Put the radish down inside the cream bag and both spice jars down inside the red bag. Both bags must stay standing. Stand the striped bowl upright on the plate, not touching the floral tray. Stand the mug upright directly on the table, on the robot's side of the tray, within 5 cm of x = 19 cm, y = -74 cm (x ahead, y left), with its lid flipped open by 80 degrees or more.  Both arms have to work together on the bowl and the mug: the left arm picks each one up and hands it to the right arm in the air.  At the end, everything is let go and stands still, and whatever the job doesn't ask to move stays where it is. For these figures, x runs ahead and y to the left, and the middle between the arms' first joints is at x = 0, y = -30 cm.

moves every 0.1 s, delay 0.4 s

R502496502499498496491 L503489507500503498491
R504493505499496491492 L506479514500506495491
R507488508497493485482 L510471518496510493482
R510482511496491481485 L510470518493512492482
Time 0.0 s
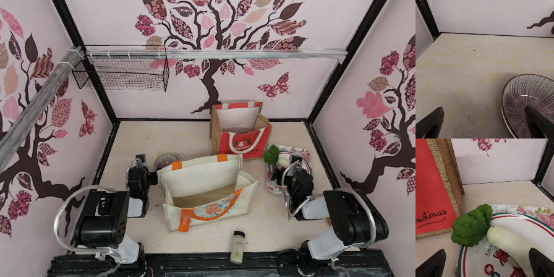C550 R591699381501529596600505498097 L435702378491536593599500510096

R511485510493489479486 L510485509485513493482
R510493506490488478493 L511502500479514493482
R510503502486486479500 L511515492474514493482
R510508499483485480500 L511517487473514494482
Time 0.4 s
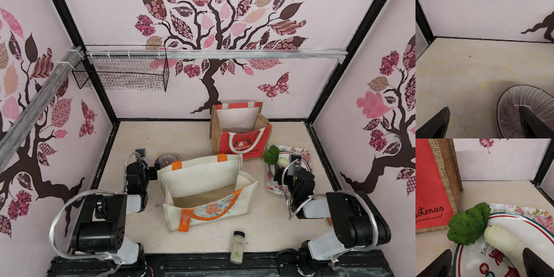C550 R593697382501531595600495501075 L436693384498535594600496504073

R511507497483484481500 L510516484473513494483
R510506495483483483500 L510516482473513493489
R510508491482482484500 L509517481475511493500
R510509489481482486500 L508518480478509493500
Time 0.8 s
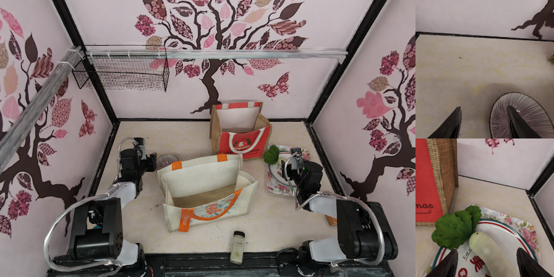C550 R598695385499541591596475512069 L437692386510551585599489495046

R505507490486485490500 L507515483484507495500
R503507489487486493500 L506510487490505497500
R502509488488487495500 L504505493495503498500
R504507490489489496500 L503502497497503498500
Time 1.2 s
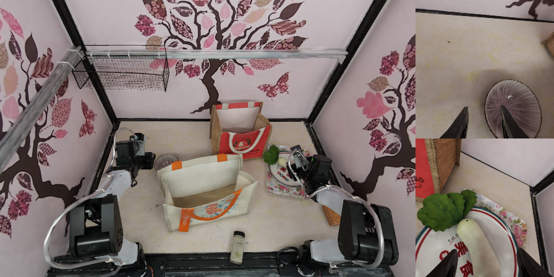C550 R604696384496556583589463529069 L439693383521567572598482489036

R504505492491490496500 L502500499
R500506494493492498500
R500506494493492499500
R501505495494493499500
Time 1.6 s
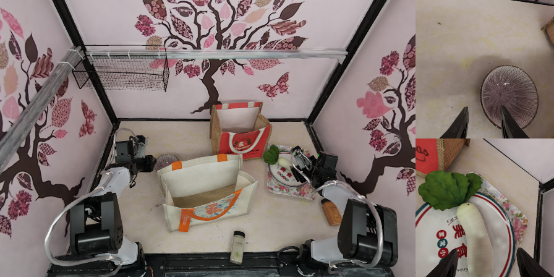C550 R607697382493565576582461541069 L440696380524572566597479488036

R503503496494493499500
R502502496495494500500
R500501498496495501500
R498501498497496501500
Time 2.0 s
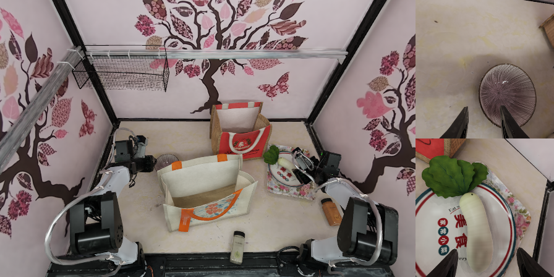C550 R608699380491570571578461549069 L440696380526572564596477486036

R497500500498497501500
R498499500499497501500
R498498501
R498498502
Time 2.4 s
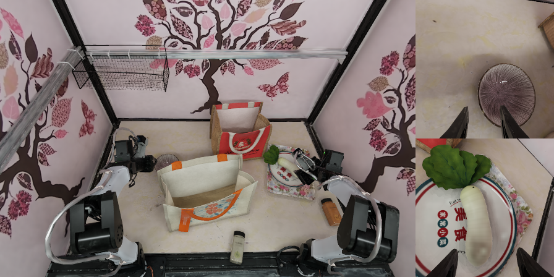C550 R609700379490573567576462553069 L440696380526572564596477486036

R499498502
hold
hold
hold
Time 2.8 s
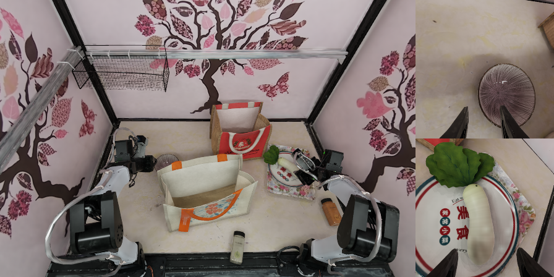C550 R609700379489574567575463554069 L440696380526572564596477486036

hold
hold
hold
R501509505498499503500
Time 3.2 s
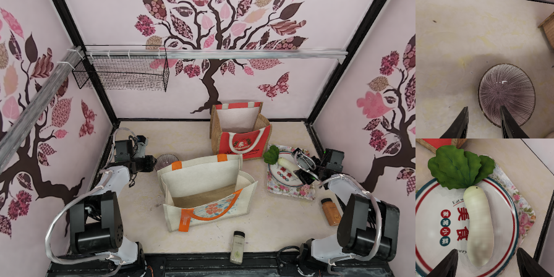C550 R609700379487574566575463555069 L440696380526572564596477486036

R501518510496497505500
R500528513495497505500
R497531514497497504500
R495528515500498502500
R495523518503498500500
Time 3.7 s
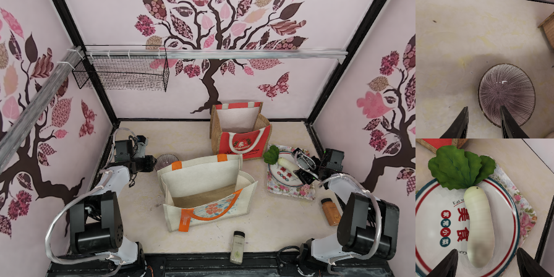C550 R609702380485575564575467556069 L440696380526572564596477486036

R496512515505499499500
R496502511505499499500
R496497507504500499491
R496498504503500500491
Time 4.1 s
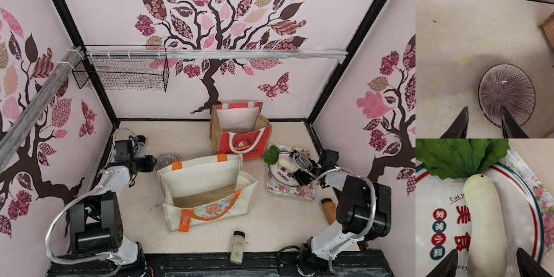C550 R609714383481579559576474559069 L440696380526572564596477486036

R495499502502500500482
R495500501501500500482
R496501500500500501482
R497502498500500501482
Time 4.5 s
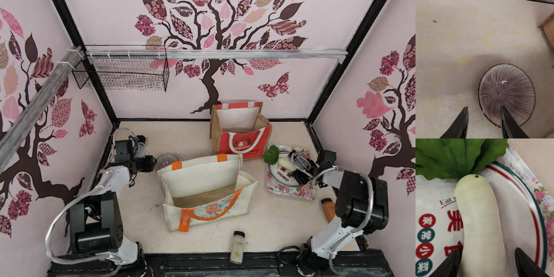C550 R610715385482577561575471559061 L440696380526572564596477486036

R499502498500500500482
R499502498500500500482
R499502497499500500491
R499502497499500500491
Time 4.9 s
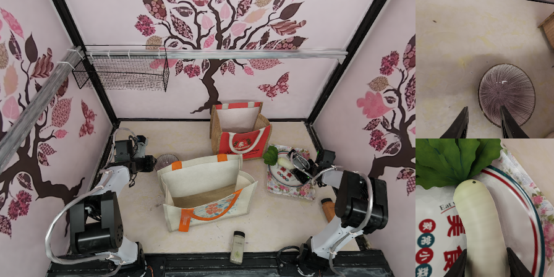C550 R609714386481576562575470559042 L440696380526572564596477486036

R499489497498500500491
R499476497
R503464493498502500490
R509453494500504498490
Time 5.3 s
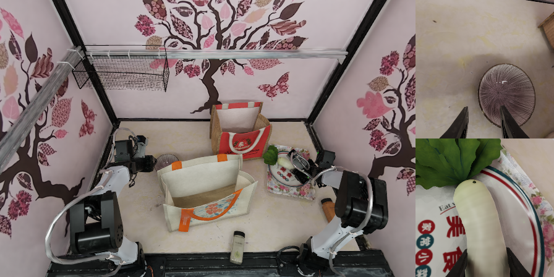C550 R609714386481575563575469558042 L440696380526572564596477486036

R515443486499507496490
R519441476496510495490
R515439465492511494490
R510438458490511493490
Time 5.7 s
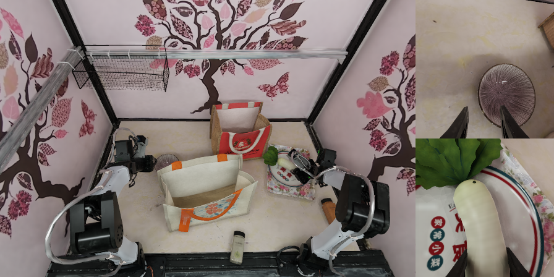C550 R608708384481577561576472559042 L440696380526572564596477486036

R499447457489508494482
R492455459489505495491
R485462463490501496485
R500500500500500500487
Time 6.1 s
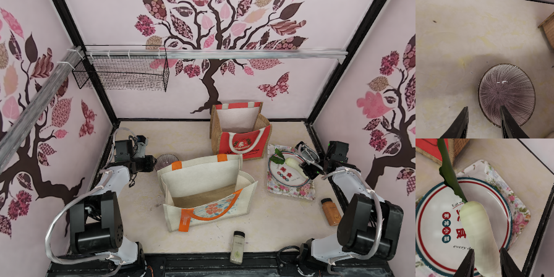C550 R610688378489577562578468554032 L440696380526572564596477486036

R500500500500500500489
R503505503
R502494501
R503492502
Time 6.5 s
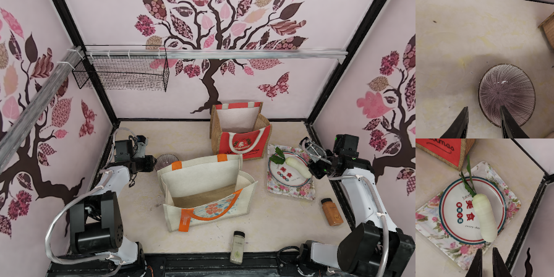C550 R606675369492580559577467554003 L440696380526572564596477486036

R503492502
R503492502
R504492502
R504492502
